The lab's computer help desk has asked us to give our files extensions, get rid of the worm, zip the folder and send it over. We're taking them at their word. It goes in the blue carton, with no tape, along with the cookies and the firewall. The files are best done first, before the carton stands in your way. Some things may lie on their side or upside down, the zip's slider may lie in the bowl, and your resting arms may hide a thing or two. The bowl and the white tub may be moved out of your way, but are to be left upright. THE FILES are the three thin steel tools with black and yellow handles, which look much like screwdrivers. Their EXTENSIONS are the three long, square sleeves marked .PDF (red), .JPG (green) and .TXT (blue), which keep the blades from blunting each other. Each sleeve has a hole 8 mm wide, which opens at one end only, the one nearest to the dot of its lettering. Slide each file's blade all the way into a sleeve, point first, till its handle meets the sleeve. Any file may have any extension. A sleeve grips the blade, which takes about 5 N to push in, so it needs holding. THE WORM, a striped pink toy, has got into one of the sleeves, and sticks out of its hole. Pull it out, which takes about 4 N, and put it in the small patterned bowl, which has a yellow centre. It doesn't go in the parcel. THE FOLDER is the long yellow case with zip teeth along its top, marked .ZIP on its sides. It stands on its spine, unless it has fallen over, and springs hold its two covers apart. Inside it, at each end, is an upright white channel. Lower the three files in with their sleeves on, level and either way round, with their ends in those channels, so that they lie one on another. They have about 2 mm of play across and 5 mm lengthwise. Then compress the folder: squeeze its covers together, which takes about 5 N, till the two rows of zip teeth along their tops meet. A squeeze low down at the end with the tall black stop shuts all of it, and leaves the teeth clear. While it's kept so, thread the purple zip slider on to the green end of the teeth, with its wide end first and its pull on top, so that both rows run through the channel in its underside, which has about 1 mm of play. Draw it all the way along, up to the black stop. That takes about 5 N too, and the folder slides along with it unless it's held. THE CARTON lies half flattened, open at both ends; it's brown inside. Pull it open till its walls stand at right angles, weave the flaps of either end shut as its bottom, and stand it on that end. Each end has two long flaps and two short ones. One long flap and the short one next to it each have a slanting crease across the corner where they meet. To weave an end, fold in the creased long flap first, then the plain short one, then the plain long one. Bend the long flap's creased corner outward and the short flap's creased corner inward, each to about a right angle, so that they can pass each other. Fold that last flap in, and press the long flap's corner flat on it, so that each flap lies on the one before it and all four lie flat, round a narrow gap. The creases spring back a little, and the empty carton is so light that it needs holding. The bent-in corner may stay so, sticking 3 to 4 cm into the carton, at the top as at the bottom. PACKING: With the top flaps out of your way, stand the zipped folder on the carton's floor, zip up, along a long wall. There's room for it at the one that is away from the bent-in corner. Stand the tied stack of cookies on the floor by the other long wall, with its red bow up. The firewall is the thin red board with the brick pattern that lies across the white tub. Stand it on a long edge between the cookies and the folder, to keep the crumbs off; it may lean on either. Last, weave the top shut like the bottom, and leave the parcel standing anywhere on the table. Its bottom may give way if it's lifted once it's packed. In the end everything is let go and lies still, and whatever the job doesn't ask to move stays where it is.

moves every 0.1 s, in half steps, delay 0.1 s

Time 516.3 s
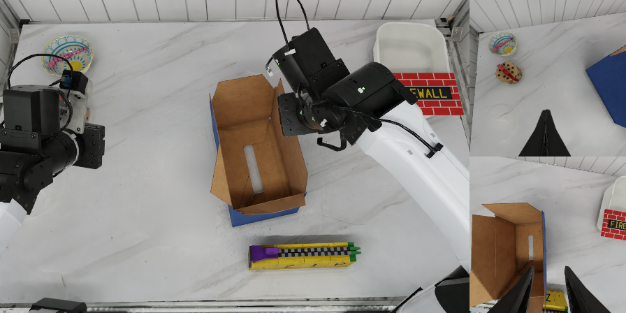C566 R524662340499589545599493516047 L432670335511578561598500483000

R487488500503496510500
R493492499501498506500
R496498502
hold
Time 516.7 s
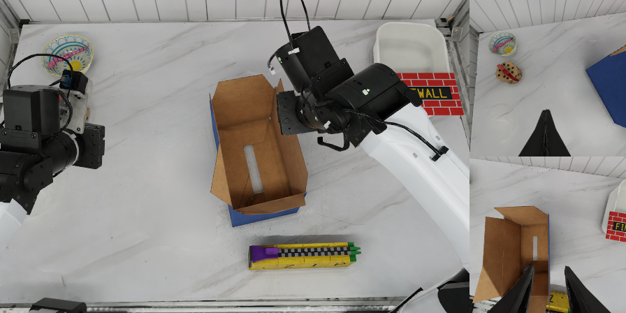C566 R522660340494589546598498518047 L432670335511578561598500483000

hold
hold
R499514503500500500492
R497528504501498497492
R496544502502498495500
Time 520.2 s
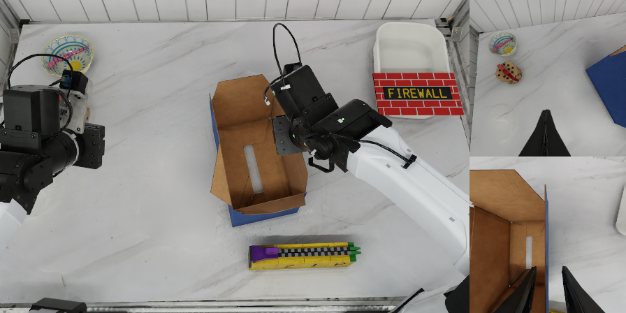C566 R523680341495588547598496518040 L432670335511578561598500483000

R496502497
hold
hold
hold
R500502500500500500460
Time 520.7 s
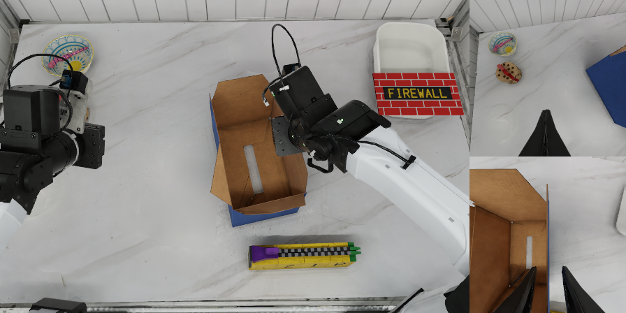C566 R522680341495588547598496519040 L432670335511578561598500483000

R500500500500500500460
R500500500500500500484
hold
hold
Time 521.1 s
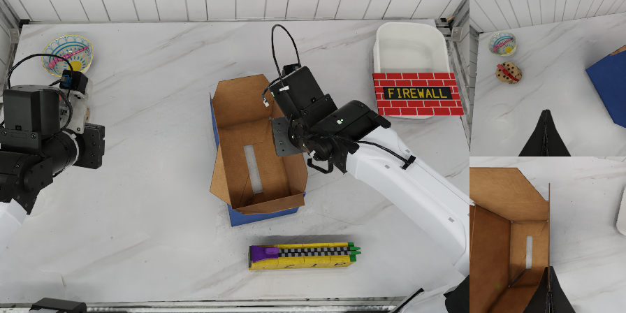C566 R522680341495588547598496519002 L432670335511578561598500483000

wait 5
R500508500498500505498
R503514501497498508498
R503514501494498523498
R503516501492498536498
R504518503488498545498
R500518504486496550498
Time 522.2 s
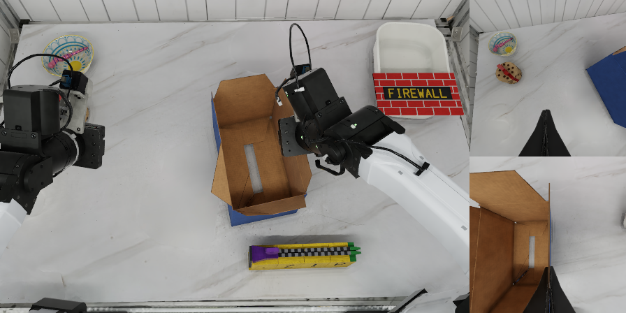C566 R524679340486587547598506518002 L432670335511578561598500483000

R493520504484494551498
R490520503485492553498
R489520501487492552498
R491520500488492554498
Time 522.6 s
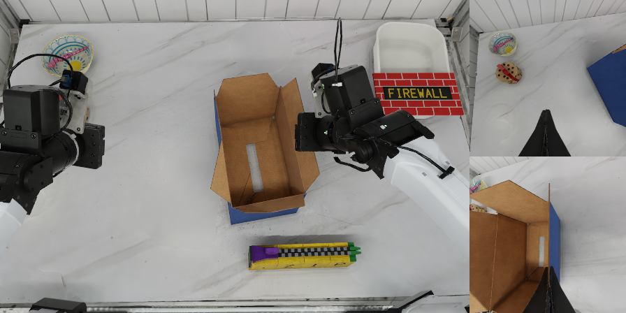C566 R525679341464583542593532515002 L432670335511578561598500483000

R494520501488492554498
R491520500488492554498
R491520500489492551498
R491520500489490551498
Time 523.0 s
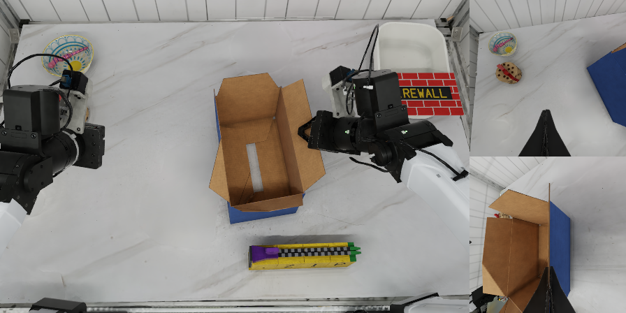C566 R527679341446574539583554513002 L432670335511578561598500483000

R493520499490492553498
R495520498490492553498
R493520499488492554498
R494520501488490554498
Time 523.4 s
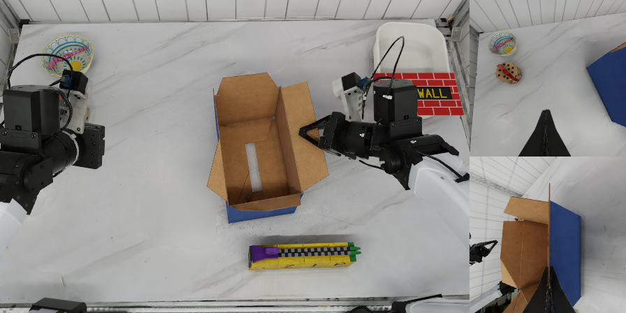C566 R528679342429559537567574510002 L432670335511578561598500483000

R494520501489490549498
R496518497489492544498
R496516497491494534498
R499516498492494527498
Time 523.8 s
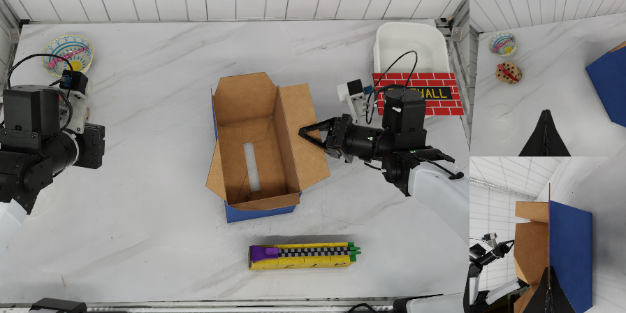C566 R528679342415539534544589508002 L432670335511578561598500483000

R499514498492494520498
R498512496493494513498
R500512496495496507498
R502512495494496506498
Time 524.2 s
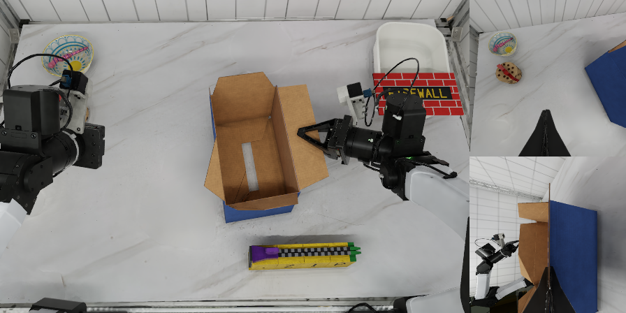C566 R528679342412533534537593507002 L432670335511578561598500483000

R502512495496496505498
R502512495496496505498
R500512496496494505498
R500512496496494505498
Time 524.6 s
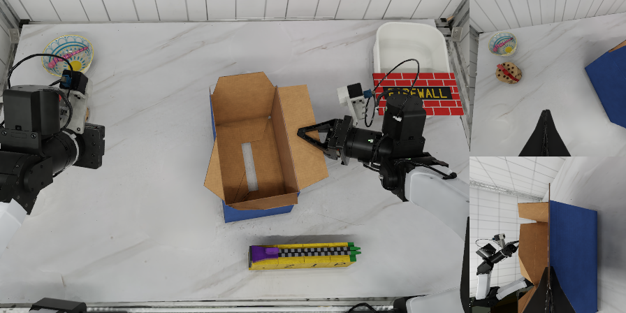C566 R528679342412532534536593507002 L432670335511578561598500483000

R500512496496494505498
R500512496496494505498
R500512496495494503498
R502512495495494503498
R502512495495494503498
R502512495495494503540
R502512495495494503540
R500512496495494503528
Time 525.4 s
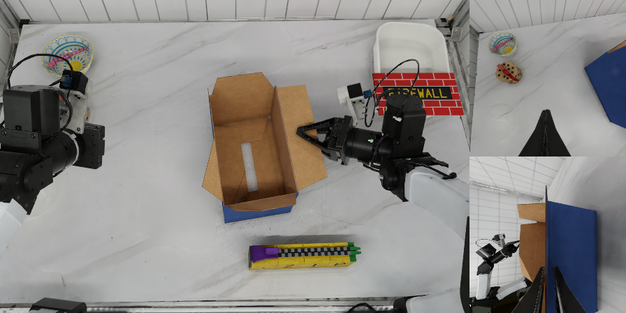C566 R528680342411532533536593506028 L432670335511578561598500483000

R501508497
hold
hold
R504498503
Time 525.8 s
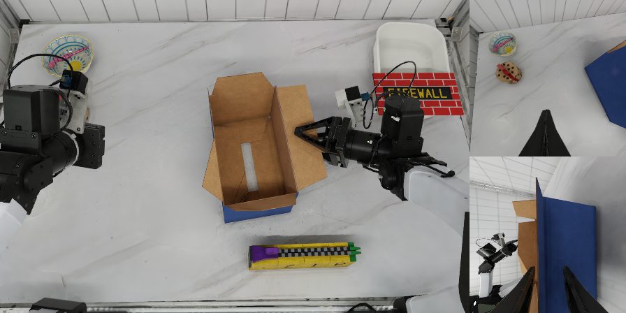C566 R528681342411532531535593504044 L432670335511578561598500483000

R504498503
R502498504
hold
R510494506
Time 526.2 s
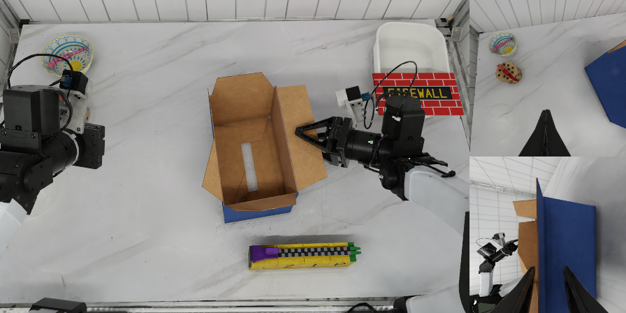C566 R528681342411532531535594504044 L432670335511578561598500483000

R520488508
R542476512
R558466515
R567458512
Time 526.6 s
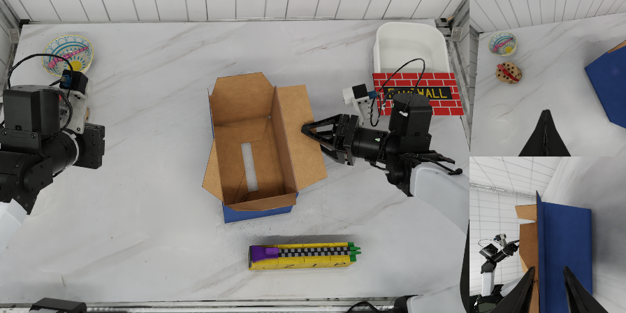C566 R532680343411532532535594504044 L432670335511578561598500483000

R568456505
R547442486505490497500
R528430472505486493500
R502404452509480486500
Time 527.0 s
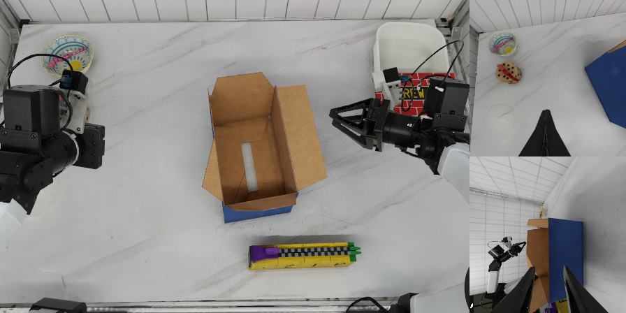C566 R544672347412533534537593506044 L432670335511578561598500483000

R491376439515478481500
R483362430518476479500
R482366423515478476500
R481394417514476470500
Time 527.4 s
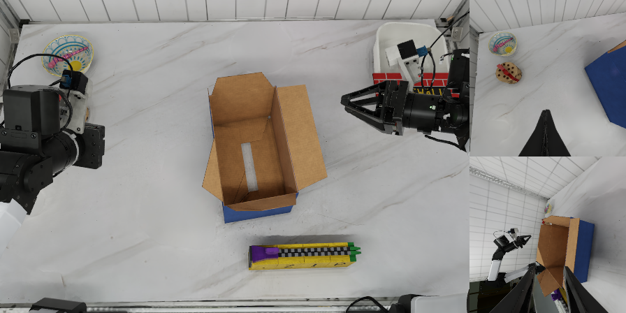C566 R544651342412537530544587521044 L432670335511578561598500483000

R476416408512472467500
R473442392520464456500
R470458380527456449500
R472482370539446445500
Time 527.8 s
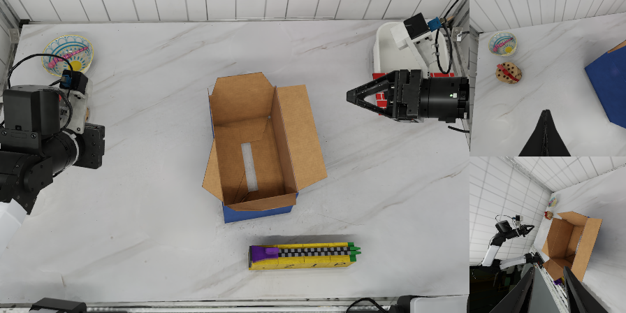C566 R540635332415547524553575540044 L432670335511578561598500483000

R475496366550440444500
R479514366555434446500
R479526371560430446500
R483550382557428445500
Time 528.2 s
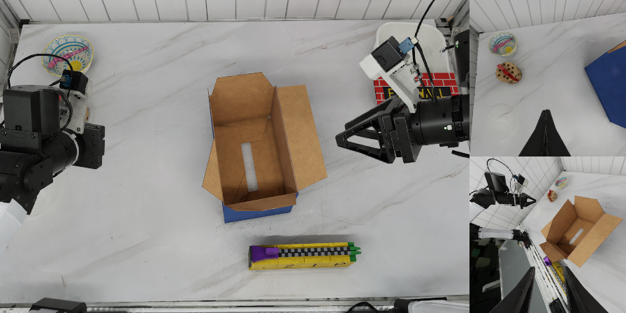C566 R535635312423563514551546573044 L432670335511578561598500483000

R488574391552428443500
R495604419537440451500
R501622443529454460500
R504634461523464467500
